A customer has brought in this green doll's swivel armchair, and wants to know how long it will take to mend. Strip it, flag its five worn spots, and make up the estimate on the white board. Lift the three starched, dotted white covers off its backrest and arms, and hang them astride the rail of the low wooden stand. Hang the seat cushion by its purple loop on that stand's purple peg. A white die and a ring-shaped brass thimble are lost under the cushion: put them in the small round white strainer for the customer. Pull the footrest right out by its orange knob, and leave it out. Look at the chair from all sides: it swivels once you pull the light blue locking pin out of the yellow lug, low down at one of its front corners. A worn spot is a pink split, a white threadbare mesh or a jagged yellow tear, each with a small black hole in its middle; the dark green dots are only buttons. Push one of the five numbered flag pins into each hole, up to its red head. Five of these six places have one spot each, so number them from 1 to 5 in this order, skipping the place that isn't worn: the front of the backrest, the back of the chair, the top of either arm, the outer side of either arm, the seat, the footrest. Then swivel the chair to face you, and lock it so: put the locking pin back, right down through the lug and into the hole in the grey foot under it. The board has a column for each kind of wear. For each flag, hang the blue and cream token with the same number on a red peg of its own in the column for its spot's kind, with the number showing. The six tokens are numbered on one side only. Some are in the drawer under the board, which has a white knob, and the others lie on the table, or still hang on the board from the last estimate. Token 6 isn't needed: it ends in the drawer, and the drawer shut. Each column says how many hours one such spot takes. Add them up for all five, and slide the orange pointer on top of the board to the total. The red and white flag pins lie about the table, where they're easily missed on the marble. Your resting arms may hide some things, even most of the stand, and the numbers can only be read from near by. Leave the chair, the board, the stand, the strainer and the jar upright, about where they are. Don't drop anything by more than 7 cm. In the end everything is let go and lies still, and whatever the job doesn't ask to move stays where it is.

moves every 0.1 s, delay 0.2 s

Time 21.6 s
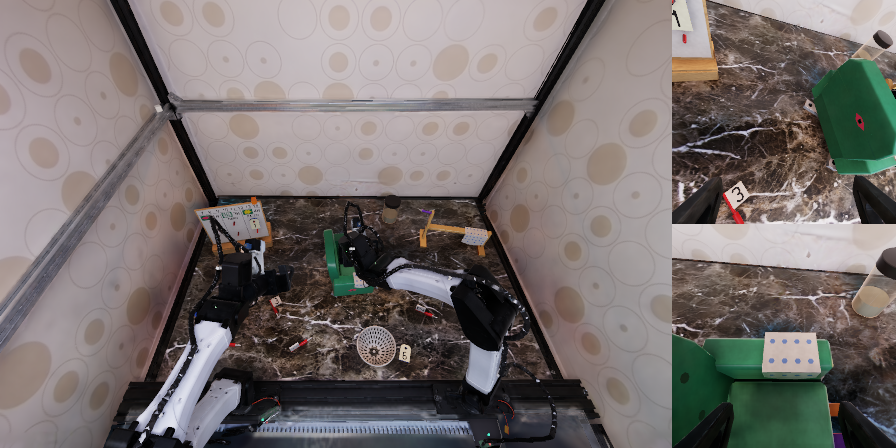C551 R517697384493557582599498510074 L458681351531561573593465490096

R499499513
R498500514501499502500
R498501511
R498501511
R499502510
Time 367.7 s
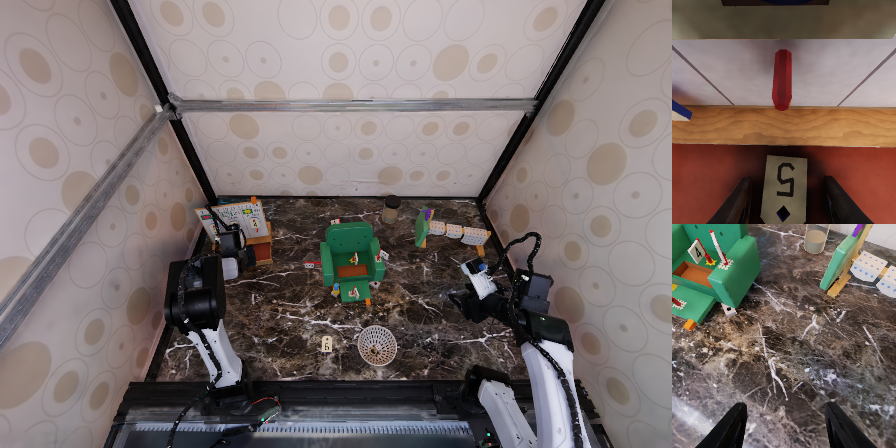C551 R585682336465567566588499547055 L417720391485574565598500522053

L499502502
L500502501
L500502499
L500502499
L500502499
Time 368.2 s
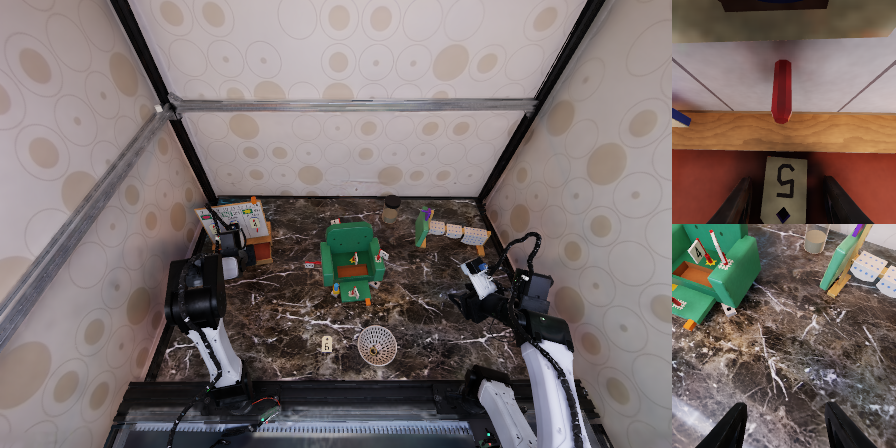C551 R585682336465567566588499547055 L417720392485574566598500522053

L500502499
L500502499
L500501499499500500460
L500500499499500500460
L500500498499500500466
L500500498499500500472
L500500498499500500472
L500500498499500500472
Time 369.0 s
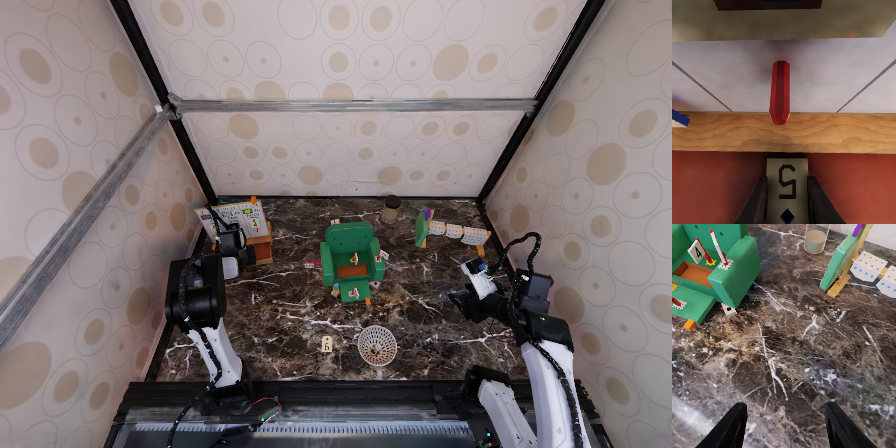C551 R585682336465567566588499547055 L417720392485574566598500522029

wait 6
L500499496
L501498493498500500490
L502495490
L502491487
L503487484497500500490
L504484482
L504480482
L504477484
L505475484501502501490
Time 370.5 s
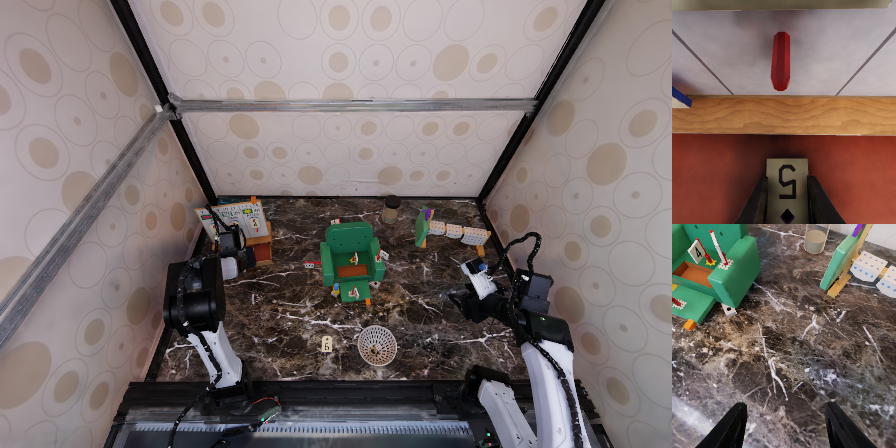C551 R585682336465567566588499547055 L418720388486577562598500522029

L506474484501503501490
L508474482498508502490
L509475479495513503490
L512478472490522504490
L513479469487529505490
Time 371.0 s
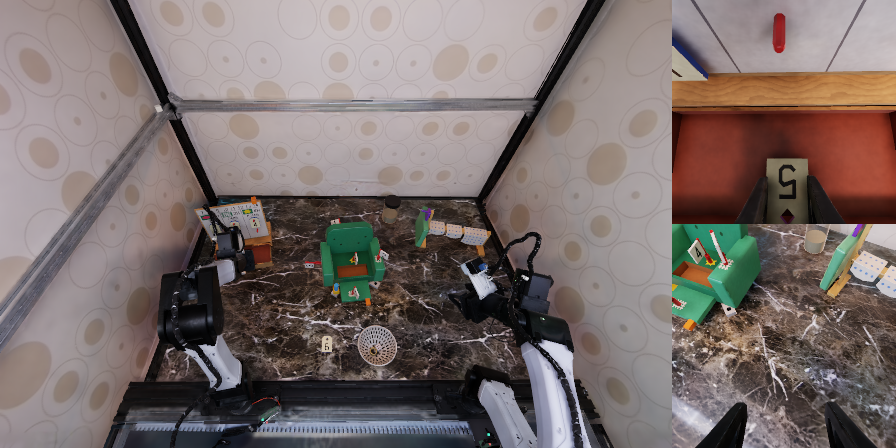C551 R585682336465567566588499547055 L419715381488580558598501517029

L514476468487538504490
L516477464487544502490
L517478463491549499490
L519479463495552496490
L521481462501553492490
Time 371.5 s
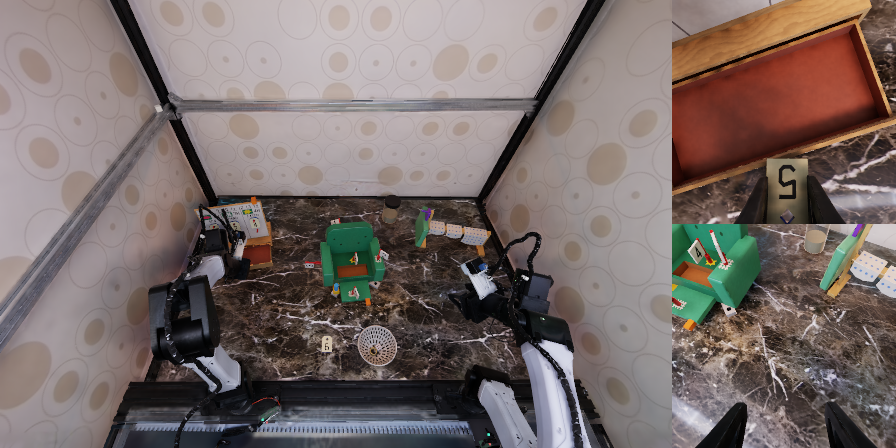C551 R585682336465567566588499547055 L421712369507591541597502478029

L522483463507554489490
L522486463515552486490
L522489463520550483490
L518495465526543483490
L516501464528536482490
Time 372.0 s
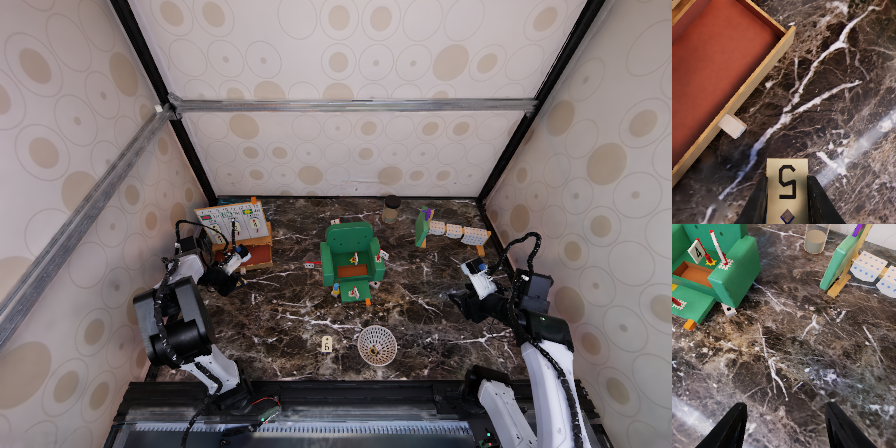C551 R585682336465567566588499547055 L422710356538587531570494429029

L513510473522524486490
L510516484516514491490
L510511493510507495490
L510505497506503496490
L507497501505501497490
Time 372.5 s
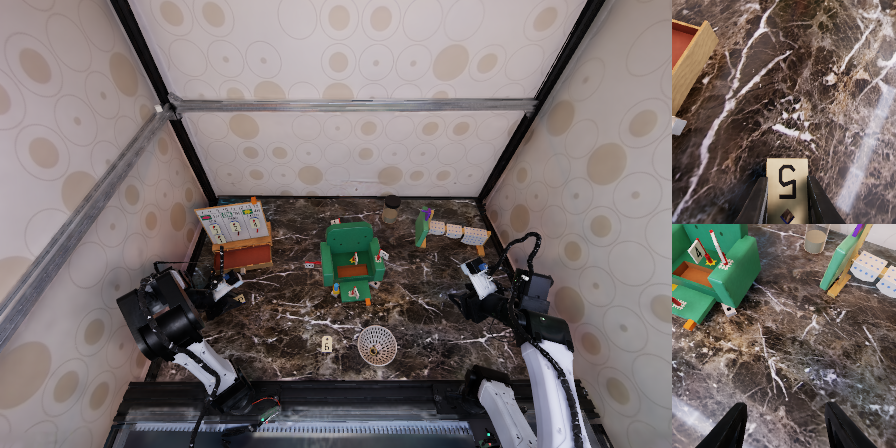C551 R585682336465567566588499547055 L423718344559574531549497413029

L507495501504501497490
L507494500503501497490
L508494500503501497490
L507493501503500497490
L507493501503500497490
L505496502504500498490
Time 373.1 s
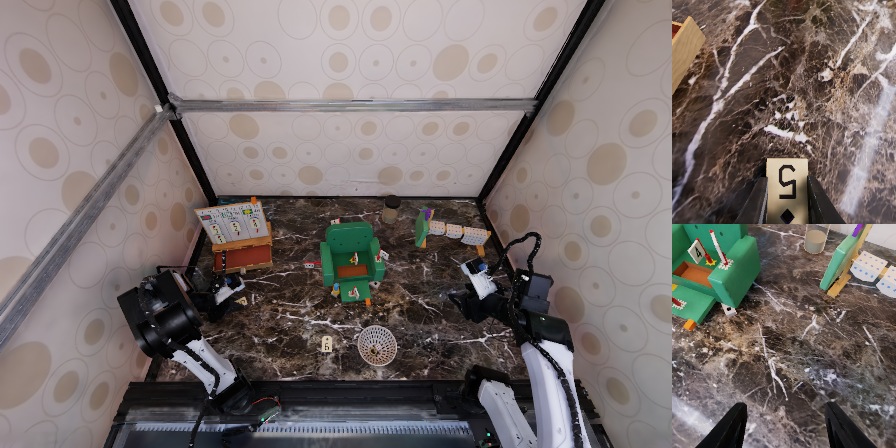C551 R585682336465567566588499547055 L423719344560574532548499412029

L502499502504500499490
L501502502503500500490
L500504502
L501505501
L501504500500501500490
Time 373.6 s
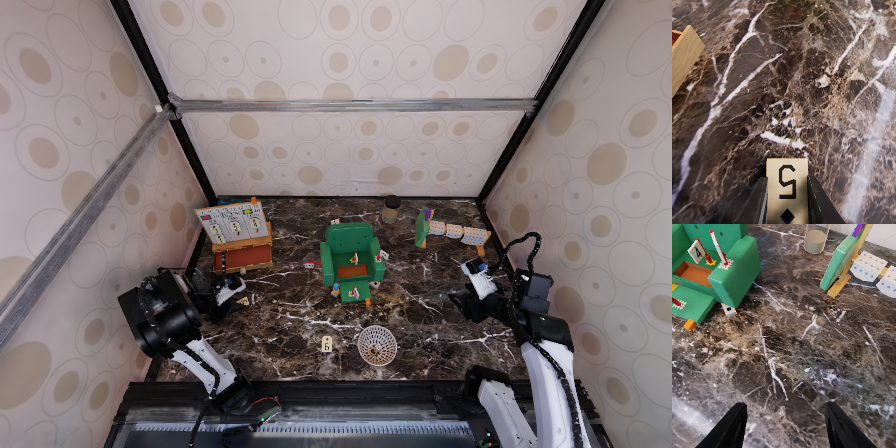C551 R585682336465567566588499547055 L425720345561572534548500412029

L501503500
L501502500
hold
hold
hold
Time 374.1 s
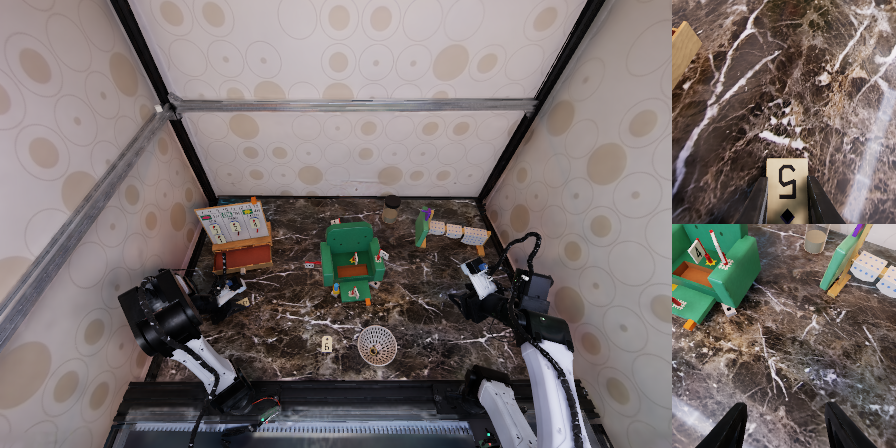C551 R585682336465567566588499547055 L425721344561572533548500412029

L500500501500500500514
L499500501500500500511
L499500501500500500510
hold
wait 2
L499499501
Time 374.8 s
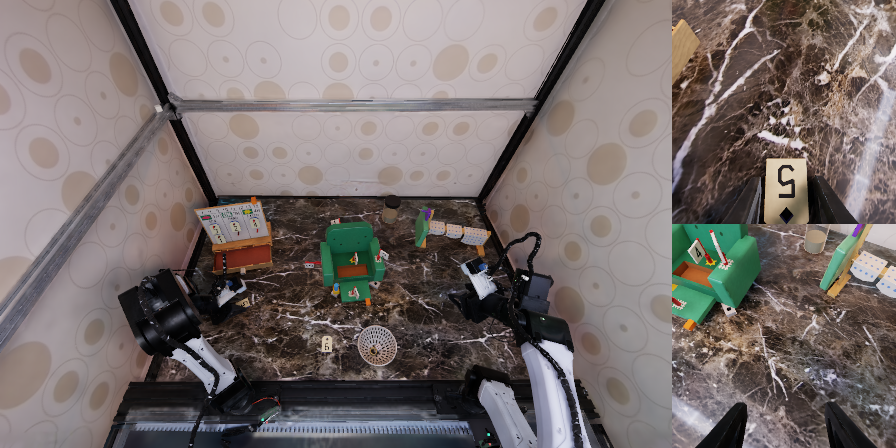C551 R585682336465567566588499547055 L425721344562571533548499412040

hold
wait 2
L502494497497498498512
L504489493494497496512
L504477492488492495507
L503466493483487495500
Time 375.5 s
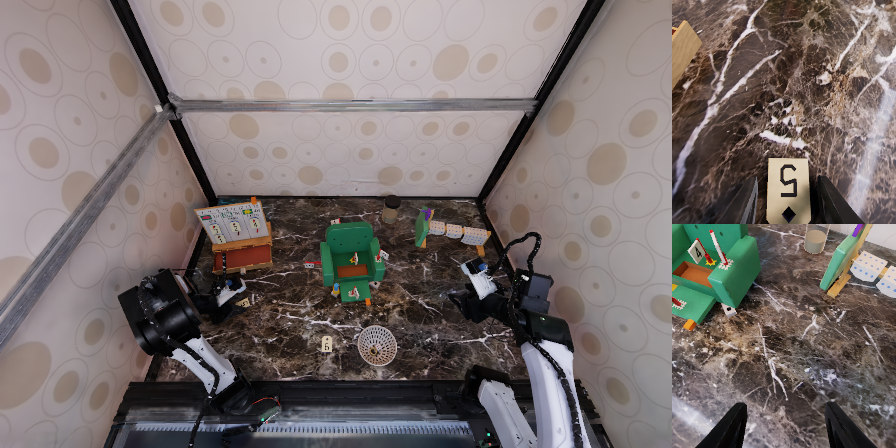C551 R585682336465567566588499547055 L425721344562571533548498412051

L500470496475478496500
L498481497467470496500
L500493494461466495500
L500498492459463495500
L498497493461461496500
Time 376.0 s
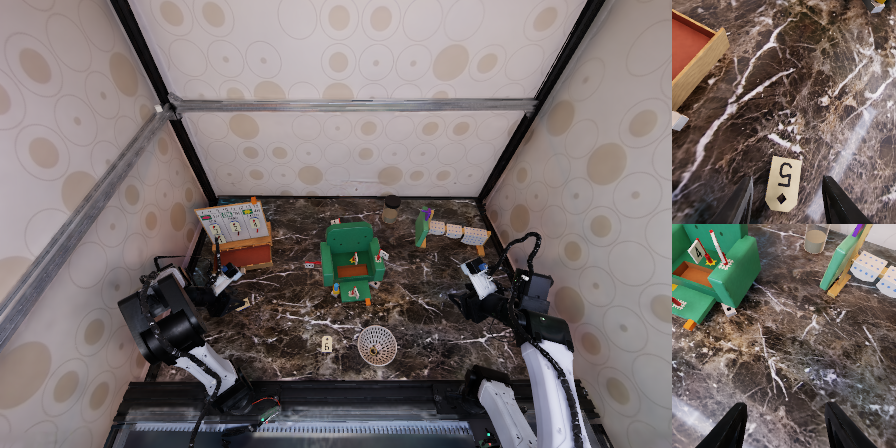C551 R585682336465567566588499547055 L425712345560575529566474429052

L497496494462460498500
L497495495464458500500
L497494496465458501500
L496494496467457503500
L495494497468456504500
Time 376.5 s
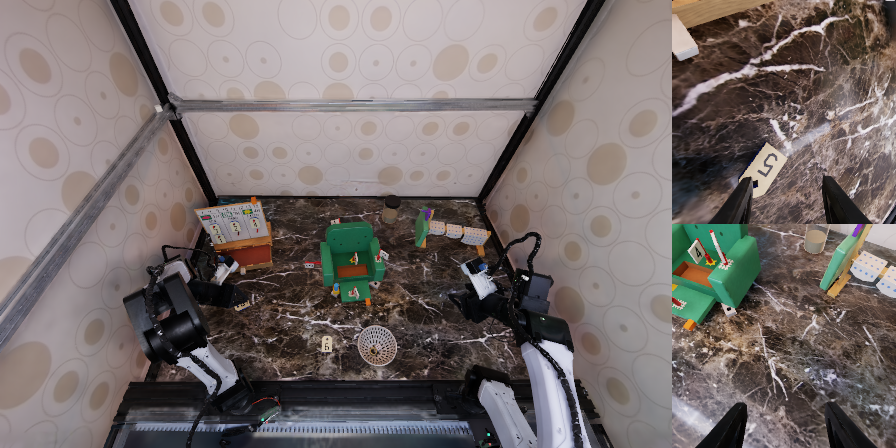C551 R585682336465567566588499547055 L426712344554582518584449481052

L494494497469454505500
L494494497471454506500
L493494497473452507500
L493493497474452507500
L492493498476451508500
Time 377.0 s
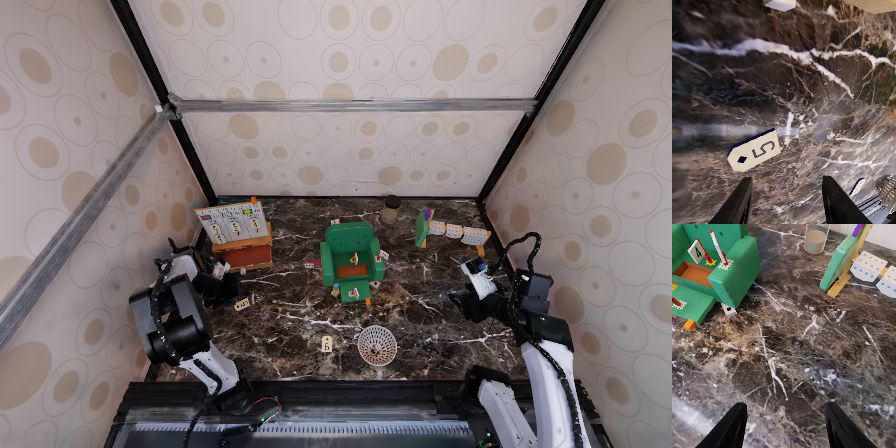C551 R585682336465567566588499547055 L427711344545588511579455542052

L491493499477450509500
L491494500479450510500
L491494500481449511500
L490495501483448511500
L490497502485448512500
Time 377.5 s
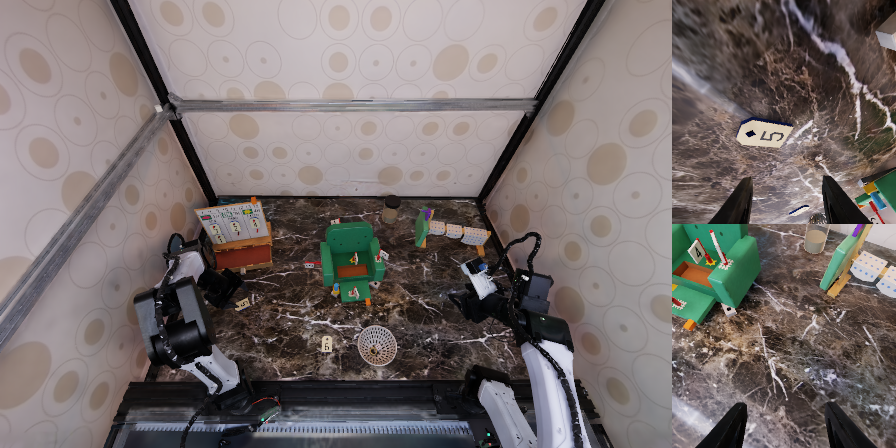C551 R585682336465567566588499547055 L427710345535593507544477587052

L489499503488447512500
L489501504490447513500
L489503503492448513500
L490507500492450512500
L492508498493457511500
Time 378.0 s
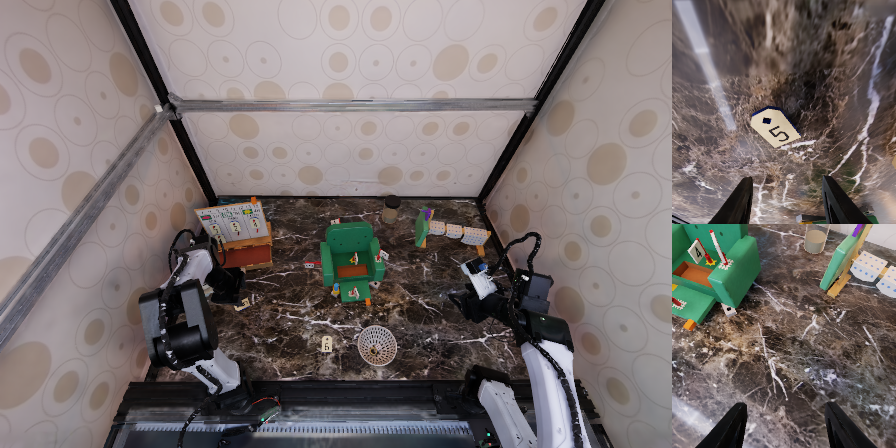C551 R585682336465567566588499547055 L428710347523597507490496599052

L492506497495464510500
L493504496497476509500
L494502495498485507500
L494500496499491507500
L493499496500494506500
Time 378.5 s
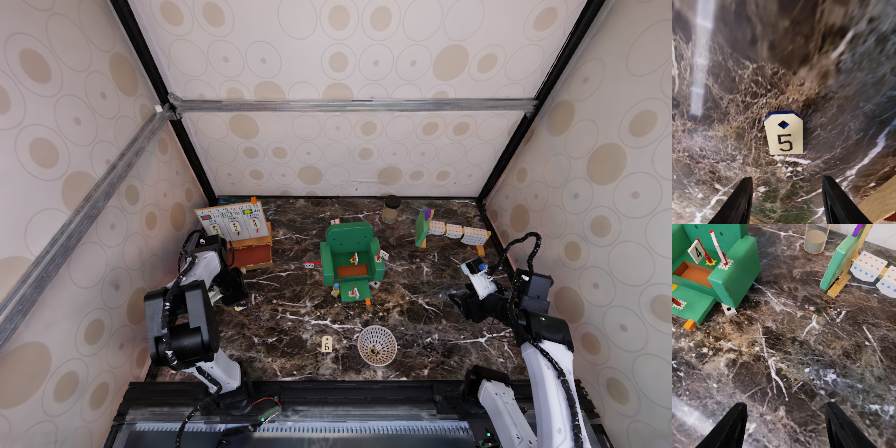C551 R585682336465567566588499547055 L428713346516599505456502590052

L493499496500496506500
L493499496500497506500
L493499496500497506500
L494499497500498505500
L496499498500499503500
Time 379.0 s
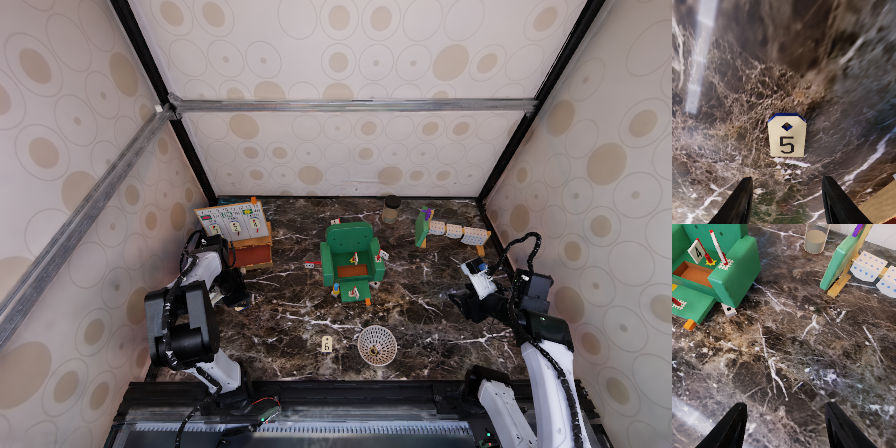C551 R585682336465567566588499547055 L428713346513599506452502588052

L498500499
hold
hold
hold
hold
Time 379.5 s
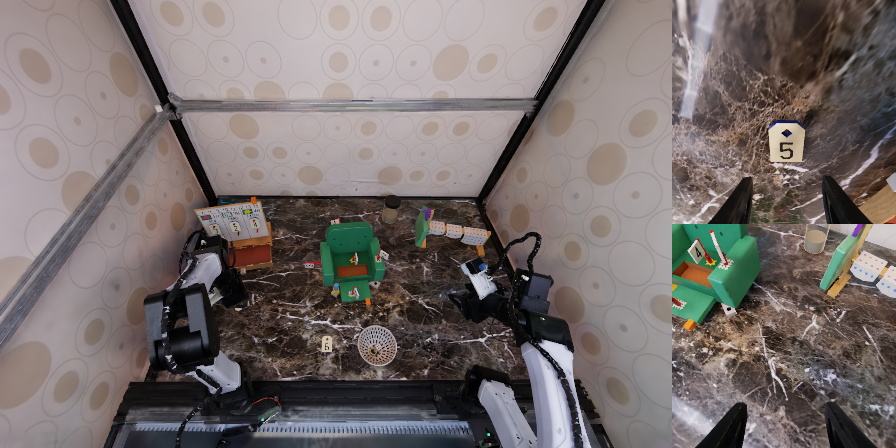C551 R585682336465567566588499547055 L427713345510599506451500587052

L500506501
L500512501
L500512501
L500514501
L500515502
L500516501
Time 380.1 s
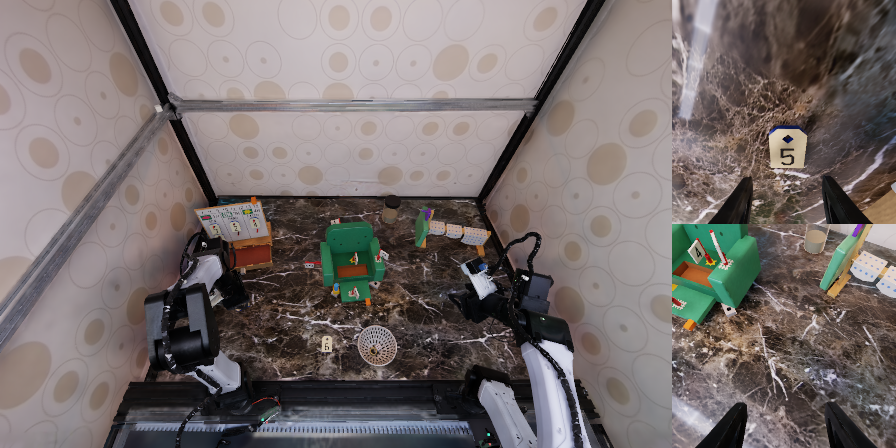C551 R585682336465567566588499547055 L427715345510599507451499587052

L500516500
L500516501
L500514500
L500514500
L500514500
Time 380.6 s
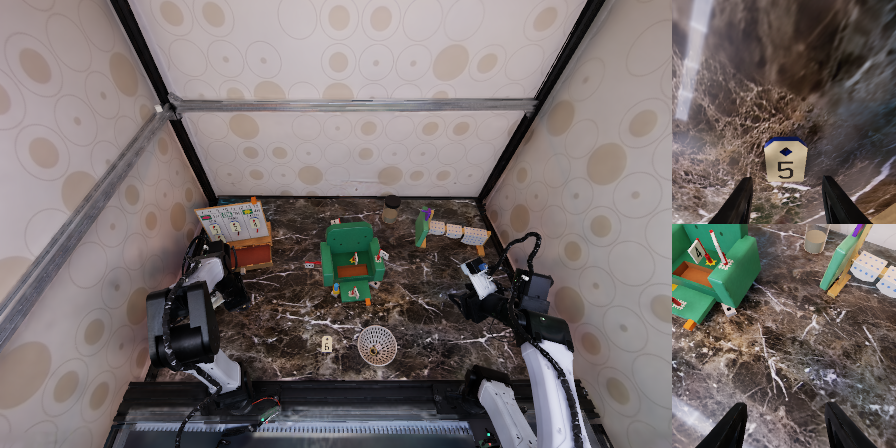C551 R585682336465567566588499547055 L427718346510599507451498587052

L500513500
L501511499
L501508499
L501507499
L501507498
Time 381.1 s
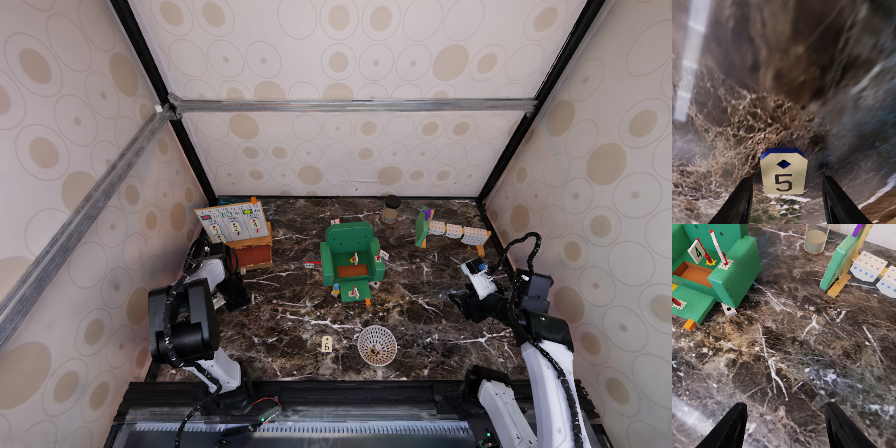C551 R585682336465567566588499547055 L427720346509599508451498587052

L501507498
L501506498
L501504499
hold
hold
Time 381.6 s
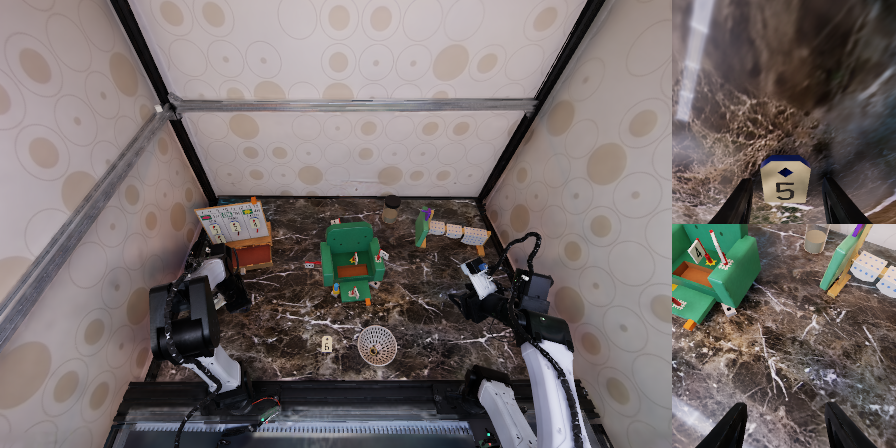C551 R585682336465567566588499547055 L427722346510599506451499587052

L500501500500500500460
L500500500500500500460
L500500501500500500467
L500500500500500500472
L500500500500500500472
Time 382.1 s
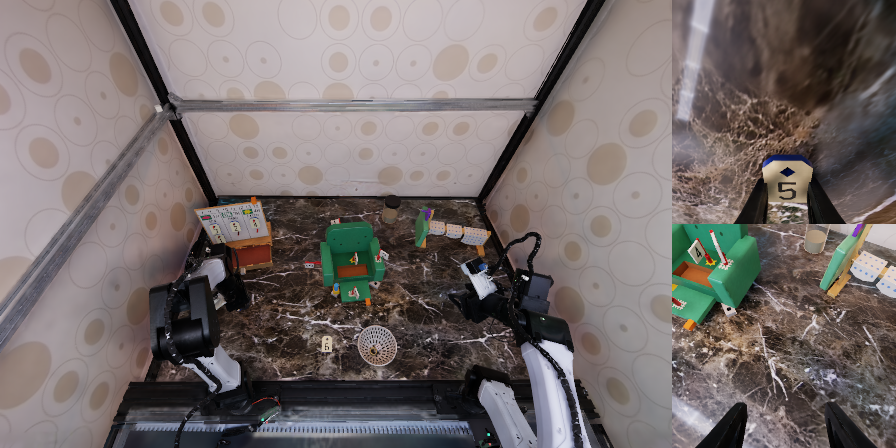C551 R585682336465567566588499547055 L427722346510599506451500587029

L500500500500500500472
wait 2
L501494496499501500490
L501487493497503500490
L498472504505512503490
L495457517512520507490
L490453535524530513490
L488457545530536517490
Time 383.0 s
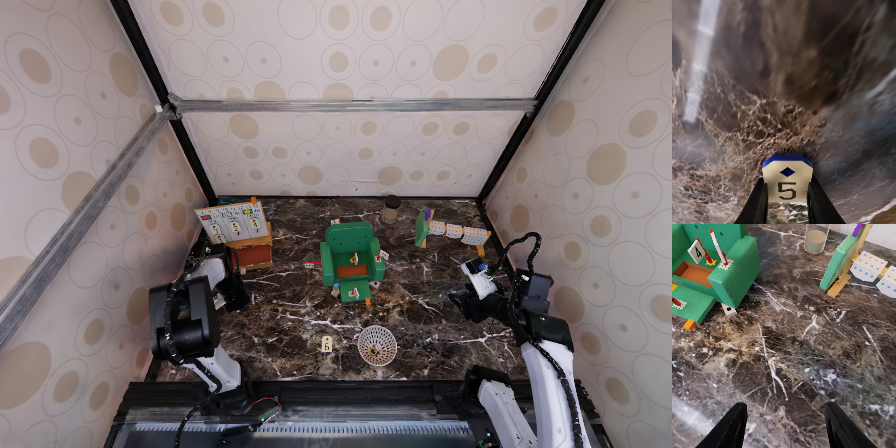C551 R585682336465567566588499547055 L427719346510599506457499590029

L487466544530539521490
L487471543529539524490
L488471541529538527490
L488467544530538530490
L487463547531536533490
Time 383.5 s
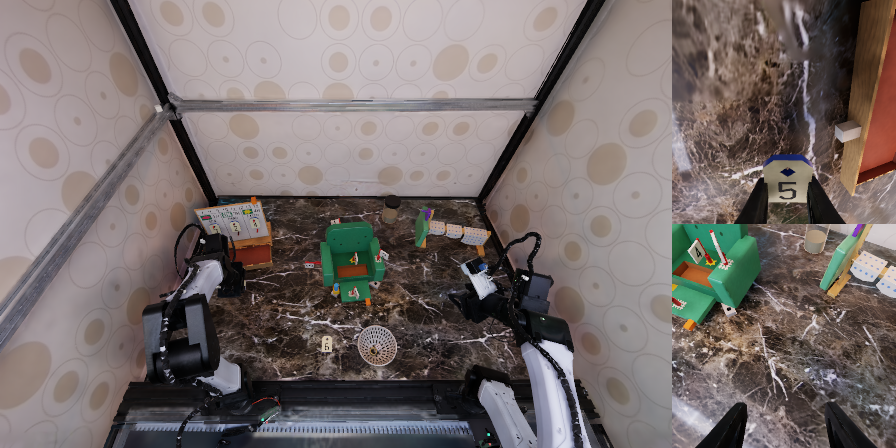C551 R585682336465567566588499547055 L424710357501594534502466594029

L486460548531535535490
L486457548531533537490
L486454549532531539490
L487453548532528541490
L488454547532526542490
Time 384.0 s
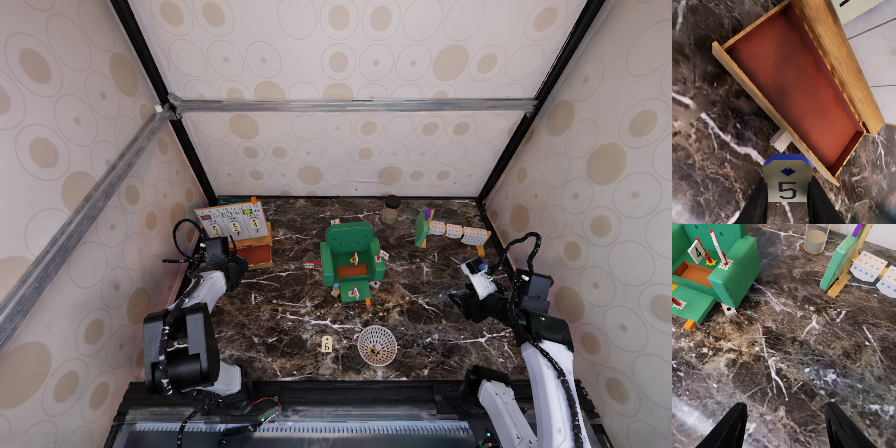C551 R585682336465567566588499547055 L421706369492580560553453570029

L489461542529521538490
L490470537525517533490
L492477529520512526490
L494478524517509521490
L495476521516507518490
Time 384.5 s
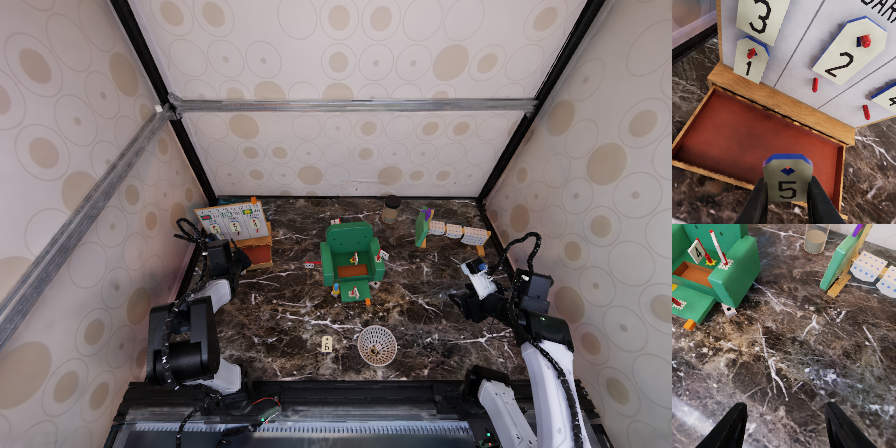C551 R585682336465567566588499547055 L419704379486561578584466542029

L495476520515506516490
L495479518515505515490
L495480517514504514490
L496480517514504514490
L496478517514504514490
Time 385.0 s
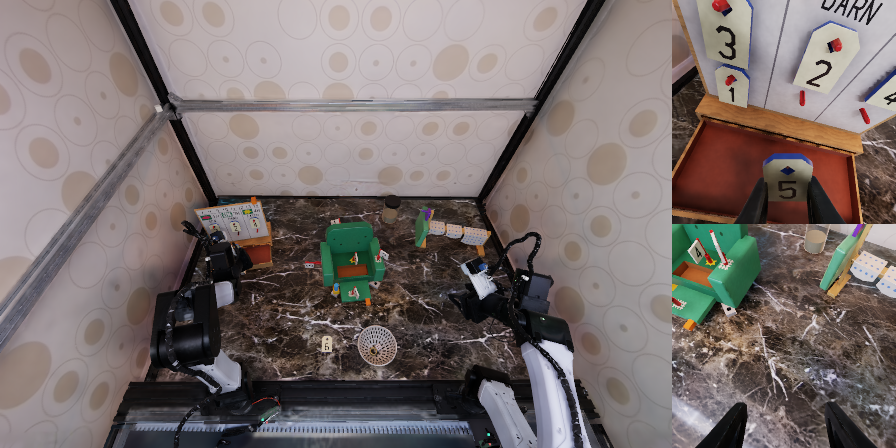C551 R585682336465567566588499547055 L418706383484552584592476532029

L496478517515504515490
L496479516515504515490
L496480516514504515490
L496479516514503515490
L496479516514503514490
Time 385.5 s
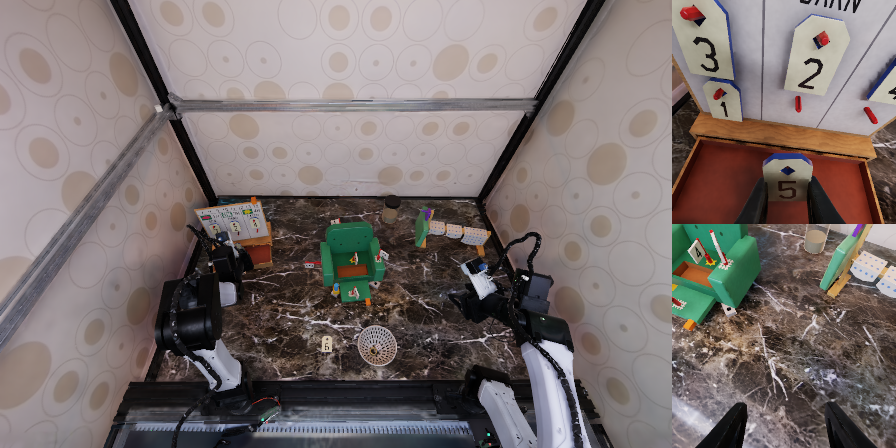C551 R585682336465567566588499547055 L417708386483546587596487526029

L497480515514503514490
L497483516512502512490
L496485518511502510490
L496484518509501507490
L496480520509500504490
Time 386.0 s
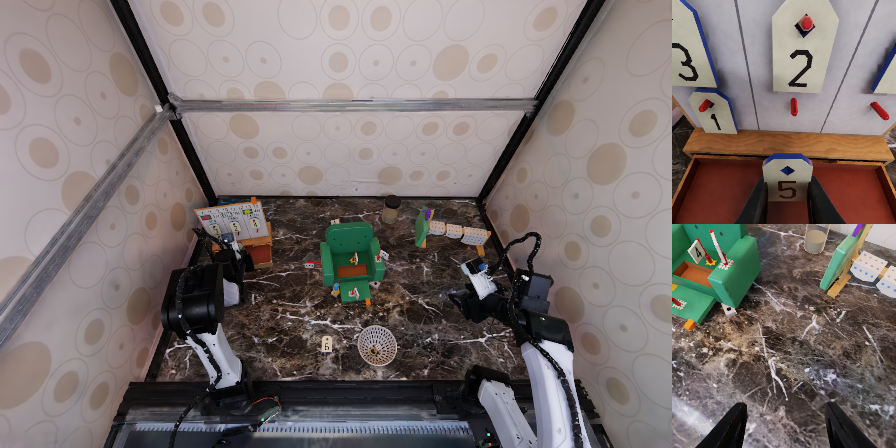C551 R585682336465567566588499547055 L416712389481540590598497522029

L496474519510500503490
L496473517510500503490
L497476513509500503490
L497478511509500503490
L498478511509500503490
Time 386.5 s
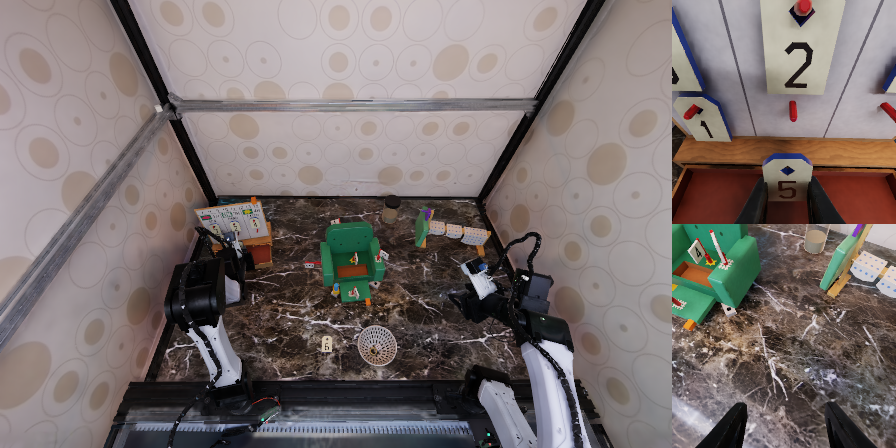C551 R585682336465567566588499547055 L416712391481540590598498521029

L498477511509500503490
L498476511509500503490
L498478510508500503490
L499484507506500502490
L499490503503500501490
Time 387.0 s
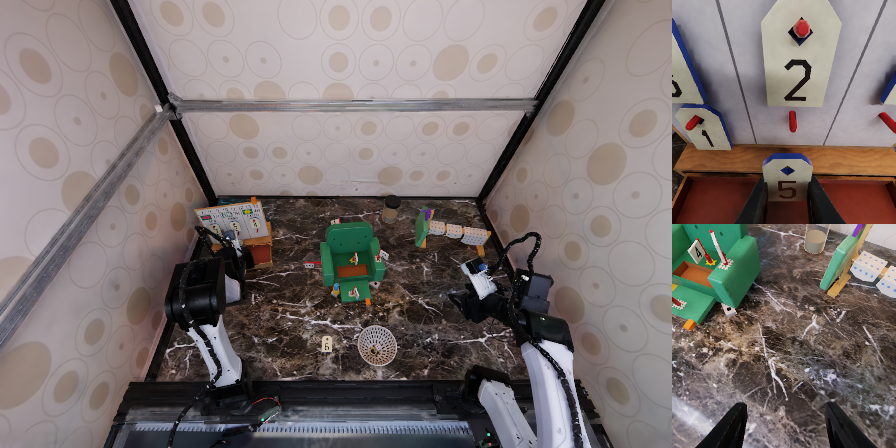C551 R585682336465567566588499547055 L415709393481535592598498521029

L500495501
L500497500
L500497500
L500497500
L500498500
hold
L500498500
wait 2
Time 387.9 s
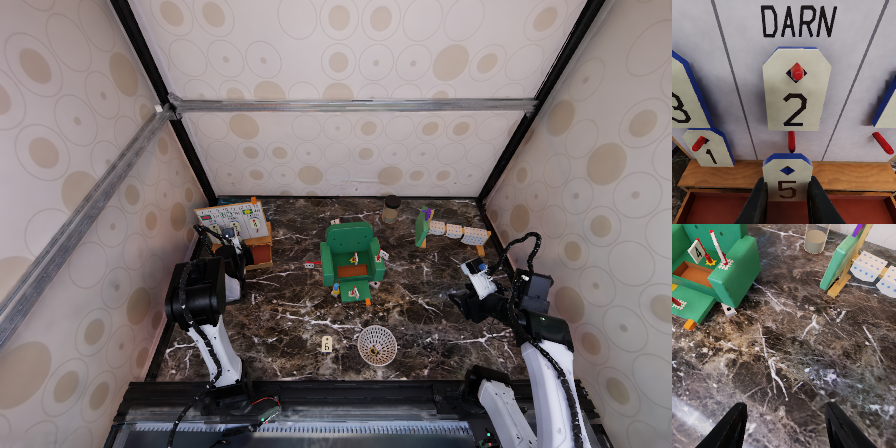C551 R585682336465567566588499547055 L415707394480533592598499521029

hold
L500502499
L500502499
hold
hold
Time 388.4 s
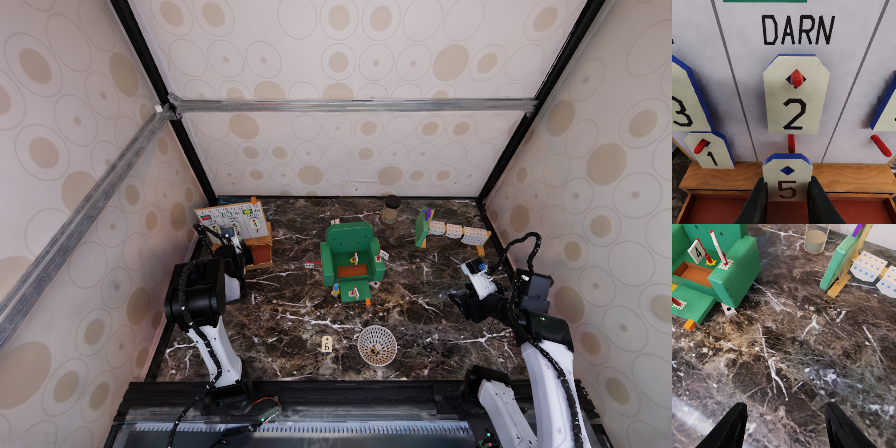C551 R585682336465567566588499547055 L415707394480533592598499521029

hold
L501499501
L503498502501501500490
L502498503
L502498503
L500498504
L500499504
L500500504
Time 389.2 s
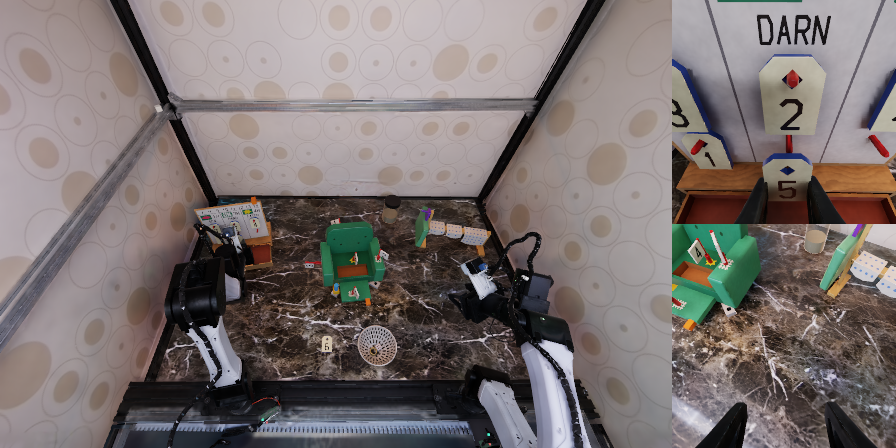C551 R585682336465567566588499547055 L415706395481533593598499521029

L500501503
L500503503
L500504503
L500504503
L501506503
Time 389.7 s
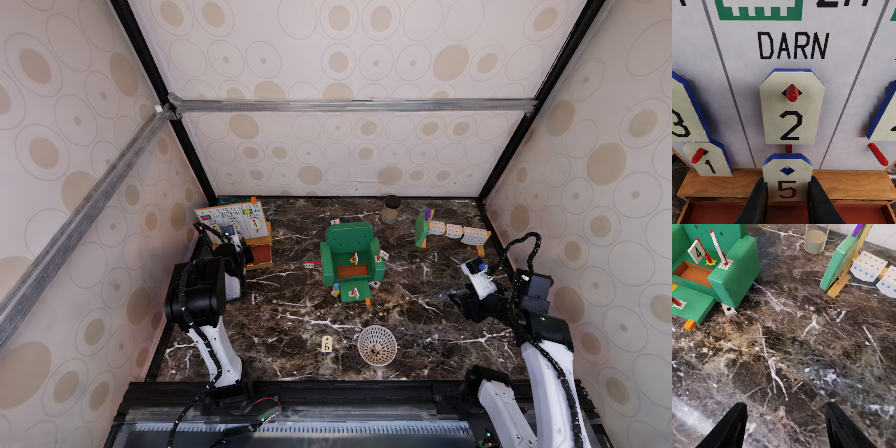C551 R585682336465567566588499547055 L415705396481531593598499521029

L501507503
L500508503
L500509502
L501510502
L501511502
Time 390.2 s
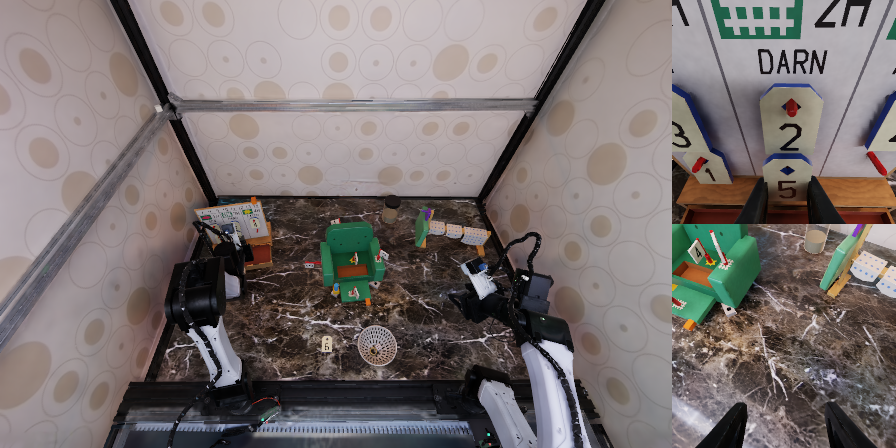C551 R585682336465567566588499547055 L415704397481530593598499521029

L500511502
L500512502
L500512503
L500511503
L500512502
L500512501
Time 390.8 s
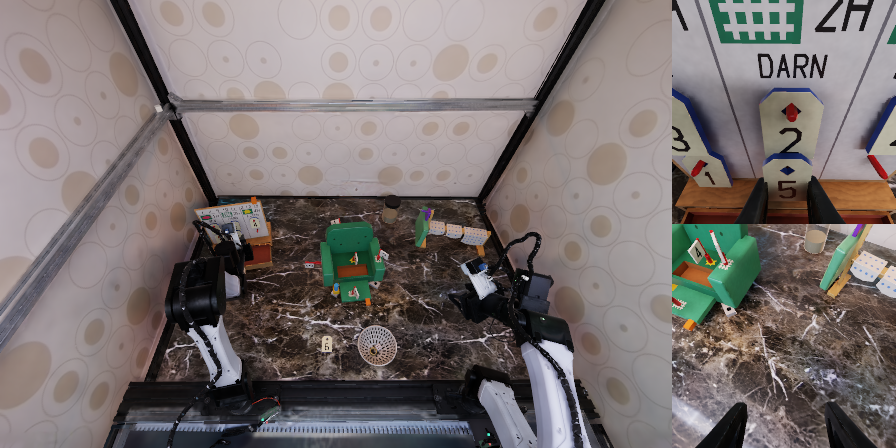C551 R585682336465567566588499547055 L415704398480529594598499521029

L500512501
L500512501
L500511501
L500510500
L500510500
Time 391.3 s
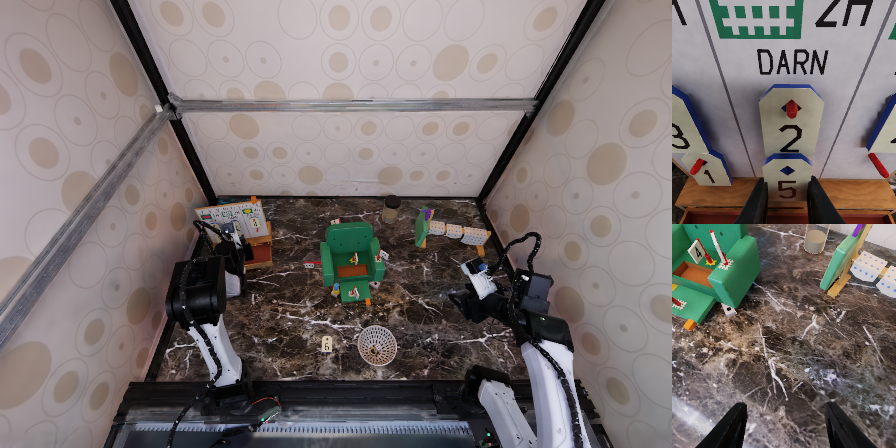C551 R585682336465567566588499547055 L415704398480530594598499521029

L500509500
L500506499
L500503499
hold
hold
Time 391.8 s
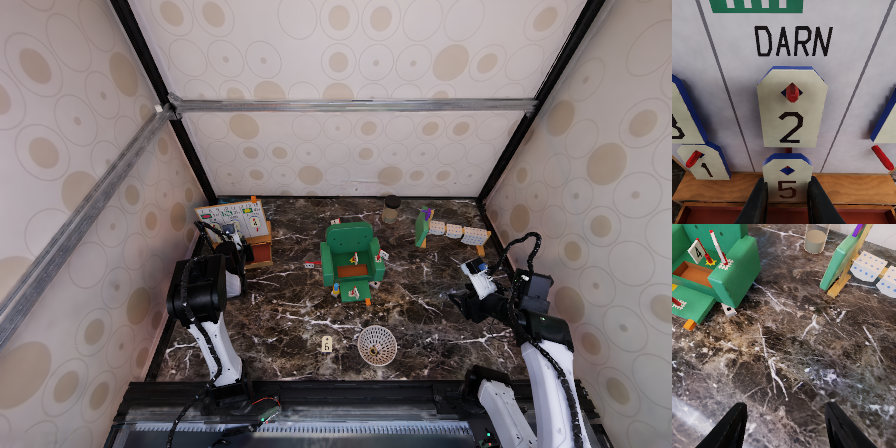C551 R585682336465567566588499547055 L415706398481531593598499521029

hold
hold
hold
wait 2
L500496501
L500496501
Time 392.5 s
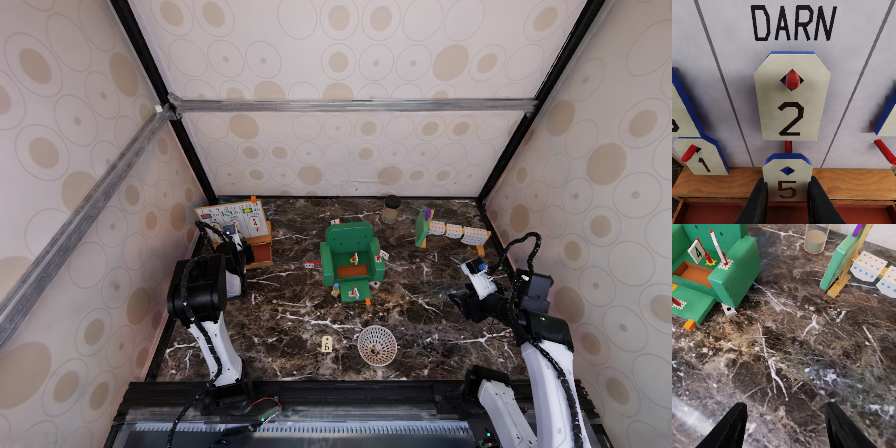C551 R585682336465567566588499547055 L415708398481533593598499521029

L500496501
L500497501
L500497501
L500497501
L500497501
L501496498
L501496495501500502490
L502496493
L502496493
L502495494
L501493495
L501492496
L501492496
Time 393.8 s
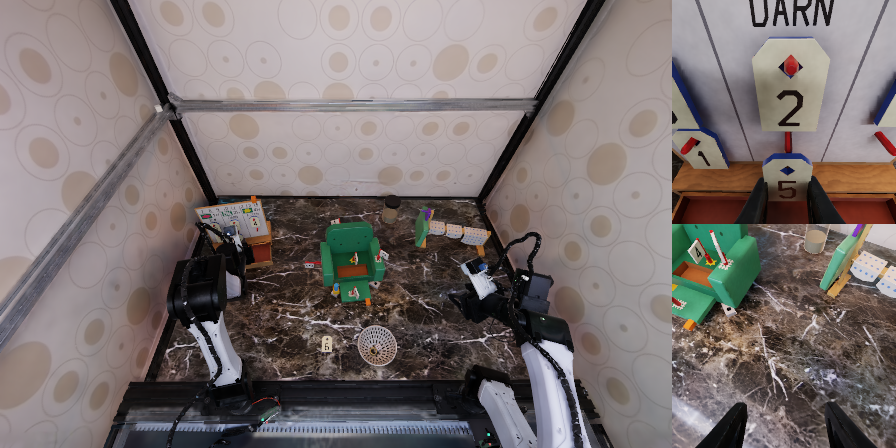C551 R585682336465567566588499547055 L415709397481534592598499521029

L501492496
L501492497
L501492499
L501494500
hold
hold
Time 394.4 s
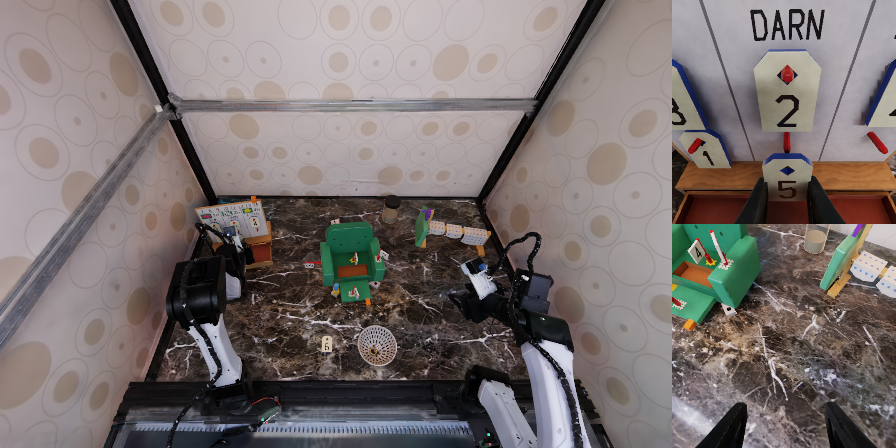C551 R585682336465567566588499547055 L415706396481531593598500520029

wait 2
L499501501
L499500502
L499500502
L499500503
L499500504
L499501504
L498501505
L498501506
L498501506
L498501506
L498503506
L498503506
L498505506
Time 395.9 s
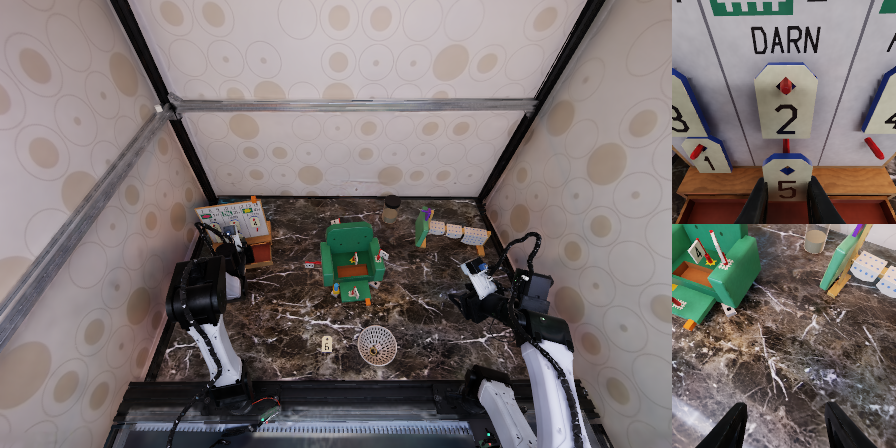C551 R585682336465567566588499547055 L415705397481530593598500520029

L499509503
L499512501
L499513501497500499490
L499513502497501499490
L499512502
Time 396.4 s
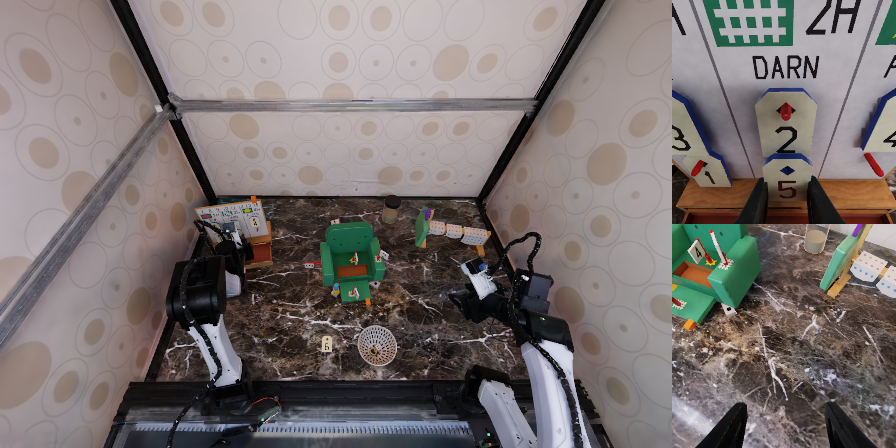C551 R585682336465567566588499547055 L415704398481529594598500520029

L499510503
L500510503
L500510503
L499510503
L499510503
L500510503
L501510502
